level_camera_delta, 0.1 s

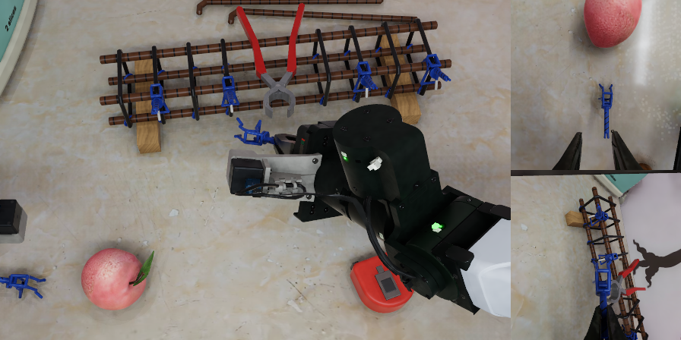R 30 559 327, -53 50 69, 13 -75 64, 7. L -320 611 218, 31 95 3, 4 1 -100, 31. Camera 710, -1 88 47, 100 1 0

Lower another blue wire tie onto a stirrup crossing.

R510493509492515505493 L478509488499505507499
